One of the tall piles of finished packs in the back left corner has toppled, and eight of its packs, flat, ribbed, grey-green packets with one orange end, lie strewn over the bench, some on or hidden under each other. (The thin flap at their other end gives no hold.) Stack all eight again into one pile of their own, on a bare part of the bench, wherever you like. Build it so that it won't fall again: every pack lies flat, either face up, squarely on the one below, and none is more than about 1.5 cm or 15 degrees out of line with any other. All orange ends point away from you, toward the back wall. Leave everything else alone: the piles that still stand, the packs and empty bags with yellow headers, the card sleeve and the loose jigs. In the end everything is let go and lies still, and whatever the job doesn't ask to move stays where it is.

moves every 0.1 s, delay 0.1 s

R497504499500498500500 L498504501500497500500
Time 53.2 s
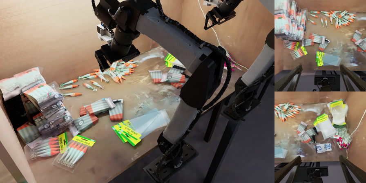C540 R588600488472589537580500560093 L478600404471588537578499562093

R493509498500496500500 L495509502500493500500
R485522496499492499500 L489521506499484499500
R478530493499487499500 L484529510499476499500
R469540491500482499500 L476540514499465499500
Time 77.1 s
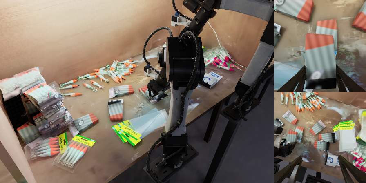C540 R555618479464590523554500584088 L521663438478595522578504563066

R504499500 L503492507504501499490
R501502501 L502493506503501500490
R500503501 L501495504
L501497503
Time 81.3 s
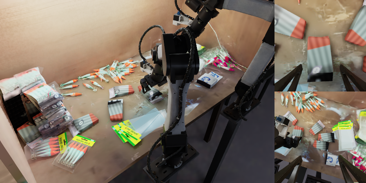C540 R556618479463590524555500584088 L516664449480594526581501559092

L493467497500512500500
L485478497498526499500
L480487499497538499500
L476496502497551499500
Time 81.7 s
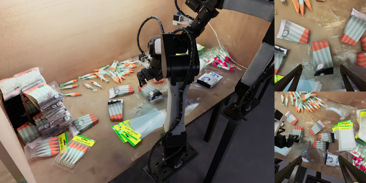C540 R556618479463590524555500584088 L511656450483594529588501548092

L477501506497560499500
L479507508496567499500
L481512508495570499500
L483513505495572499500
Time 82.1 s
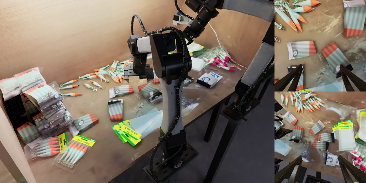C540 R556618479463590524555500584088 L498656453497595530600503501092

L484511503496572499500
L485511501496572498494
L486511498495572498494
L489511495495566497500
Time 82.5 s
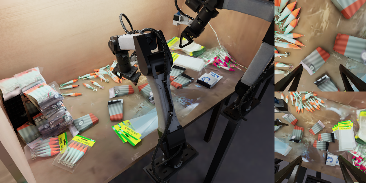C540 R556618479463590524555500584088 L484660460512597522574506433087

L493510490494560496500
L502508486493546494500
L507506485493535494500
L513504483493522493500
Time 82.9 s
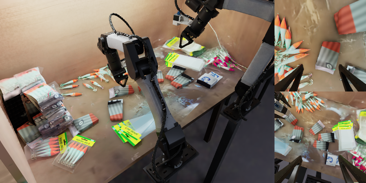C540 R556618479463590524555500584088 L478662463518598512534506406087

L514503484494513493500
L513503485494506493500
L511503488495503494500
L510503490496501494500
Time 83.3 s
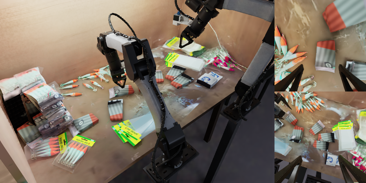C540 R556618479463590524555500584088 L479662461520598508524503403087

L510503491496501495500
L508504492496500495500
L507503494497500496500
L506503497498500496500
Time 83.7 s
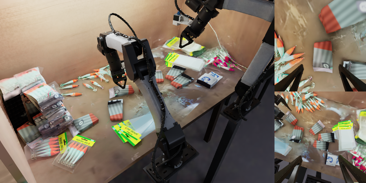C540 R556618479463590524555500584088 L480662459522597505523500403087

L504501499
hold
L500499502
L499499502
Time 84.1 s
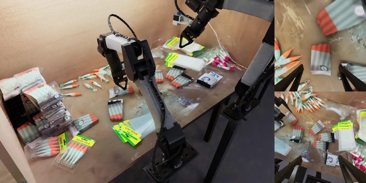C540 R556618479463590524555500584088 L482663458526597504523498403087

L499499501
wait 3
L500505499
L501509497501499501500
L500518497
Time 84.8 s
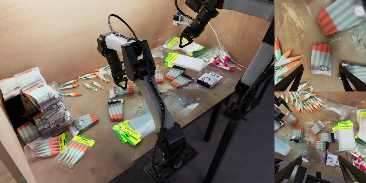C540 R556618479463590524555500584088 L482665458526596503523497403087

L499520500
L495513506505499503500
L495511507505499504500
L495508508504499503500
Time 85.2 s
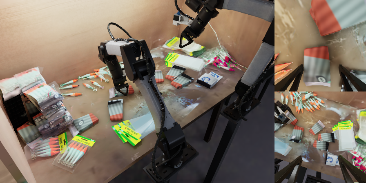C540 R556618479463590524555500584088 L482672456527596502523495403087

L495506509504500503500
L495502508503500502500
L497502506
L498502504
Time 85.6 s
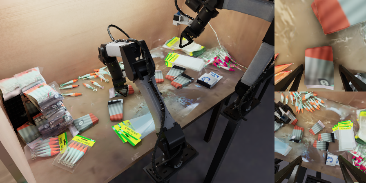C540 R556618479463590524555500584088 L482674457526596504523497403087

L498501504
L498501504
L498501503
L499501502
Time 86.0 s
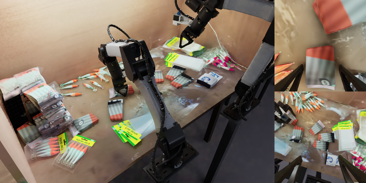C540 R556618479463590524555500584088 L481674458526597504523498403087

L499501502
hold
hold
hold
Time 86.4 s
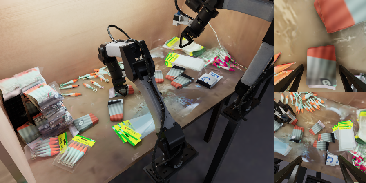C540 R556618479463590524555500584088 L481674458525597505523499403087

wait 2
R500504502499496499500 L502501500500500501465
R499508504499492499500 L503501501500501501465
R498520509499479498500 L503501501500500500481
R496531511499468498500 L503500499499500500490
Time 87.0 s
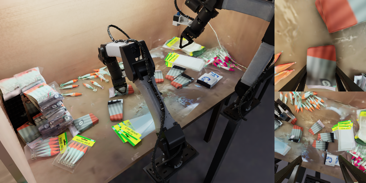C540 R557619480464590523553499585088 L481674459525597506523500403063

R494543515499454498500 L503497499499500500490
R490550516500443499500 L503494499499500500490
R488551517501436500500 L503485498
R488552515502432501500 L503477498
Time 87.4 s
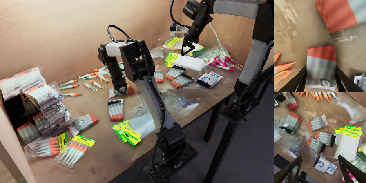C540 R557637488465594502511502599088 L481673459525597506523500403062

R488548515502430502500 L503463498
R489543517503430504500 L504454496
R492537514503436504500 L509451493498494499490
R497535509501442503500 L515455488497488498490
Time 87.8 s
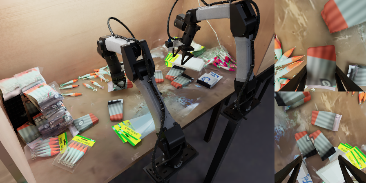C540 R554655497472595483450501587088 L479663461523597508524503403062

R500524502500455502500 L523465485496477497490
R503515499499466501500 L528465487499468499490
R506505495498479501500 L531470490501461500490
R506500494497487500500 L529475497504456502490
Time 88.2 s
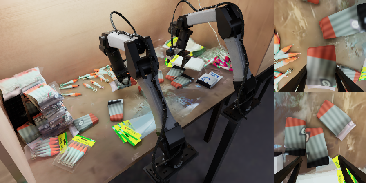C540 R552662499477595477424498565088 L485659455525597506543494410062

R506499493497493499500 L525481503506452503490
R506499493496496498500 L522485504506450503490
R506500493496497498500 L520486505506449503490
R506500493496498498500 L517485505506448504490
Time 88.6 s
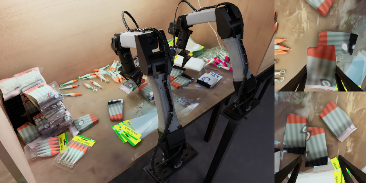C540 R553662499478594476419497559088 L497657451519597514580493441062

R505500494496499498500 L516485504506447505490
R503500496497500499500 L516485502506447505490
R502500498 L516486501506447505490
L515487501506446505490
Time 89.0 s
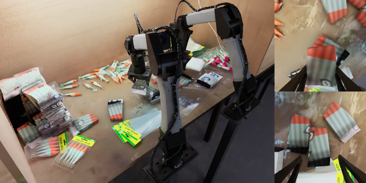C540 R554662498480594473418500558088 L506657449509598519598494483062

L514490500506446506490
L514493499505445506490
L511495498505449505490
L508496498506452505490
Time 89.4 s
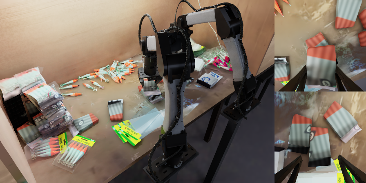C540 R554662498480594472418500558088 L515658448497598518596497529062

L502494498507462506490
L498491499507471506490
L494488501507481506490
L492486502507488506490
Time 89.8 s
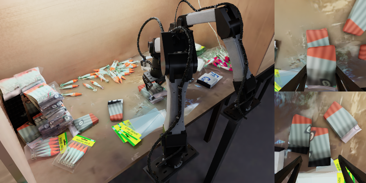C540 R554662498480594472418500558088 L518660446491598515584499554062

L492486502506493506490
L493487502506495506490
L493487502506497506490
L494487502505498506490
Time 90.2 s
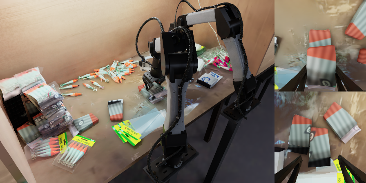C540 R554662497480594472418500558088 L517660446489598516580499560062

L495488502505499505490
L496493502503499503490
L498498501
hold
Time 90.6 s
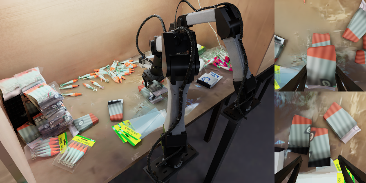C540 R554662497480594472418500558088 L516657447485597520579500561062

hold
hold
L500502499
L500502499
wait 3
R502505499 L497504502
R503510498 L494507504499499500490
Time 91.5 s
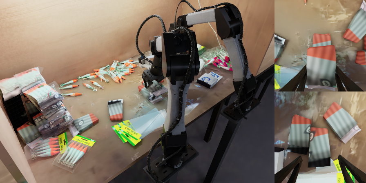C540 R554662497480594472418500558088 L515657447484597520579500561062

R503517499 L491512512
R501520503 L486518519499498499490
R499521506 L487518519
R499522506 L491513517
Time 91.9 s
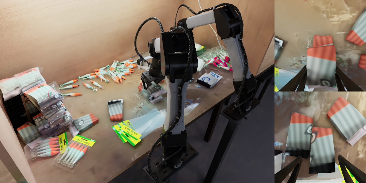C540 R555667496480594471419501558088 L513661448484597518578501563062

R497520506 L496507514
R496517506 L497506514
R496510506 L498505511
R497506504 L498504509
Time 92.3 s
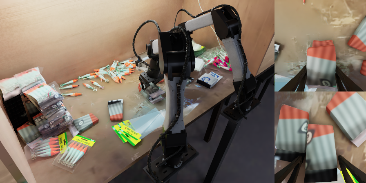C540 R555673497480594472419500558088 L512664451484597518577501563062

R498502503 L498501508
R498501503 L498500508
R499501502 L498500507
R499501502 L498500507
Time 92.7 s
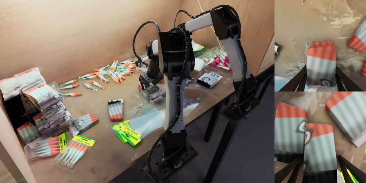C540 R555673498480594472419500558088 L512664451484597519578501563062

R499501502 L499500506
R499501502 L500501503
R499500502
R498499502
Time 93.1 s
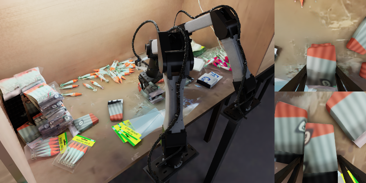C540 R555674498480594472419500558088 L512664453484597519578500563062

R499498502
hold
hold
hold
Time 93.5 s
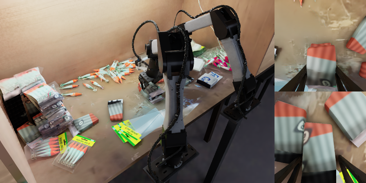C540 R554674498480594472419499558088 L512664453485597519578500563062

hold
R499500499500499499468 L500500500500500501527
R498501498500499499468 L500499500500500501527
R498500498500499499483 L500499500500500501518
R500501497500499499491
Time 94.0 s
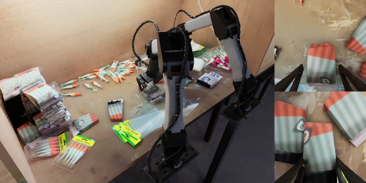C540 R554674498479594473419499558066 L512664453485597519578500563087

R501497498500500499491 L500491499
R501494498500500499492 L500482499
R501485497 L500480499
R501475497 L500482497
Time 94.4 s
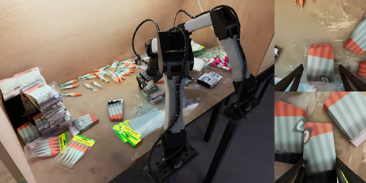C540 R554673499479594473419499558066 L511662454485597520578500563087

R501460496 L500480494
R501449494500501499490 L500474493
R498445485500508499490 L495465490500502501500
R496445476499514499490 L490460485501504501500
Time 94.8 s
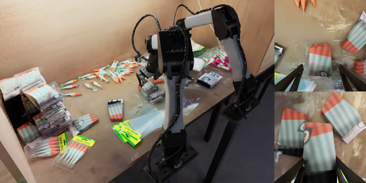C540 R553664500479594473419499559066 L511657455485597519578500562087

R489457463499526499490 L478462472501508501500
R484471453498536500490 L469465464502512502500
R479485448497544500490 L461477455502518502500
R472490453499550502490 L459490449501522501500
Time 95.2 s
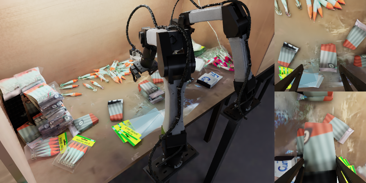C540 R551655488476594477433501574065 L502647449484596523581500559087

R467491460501553504490 L461506450501525501500
R467491464503556504490 L462514457503527501500
R467490468504558504490 L466524464504528501500
R468490469504559505490 L467529469506528502500
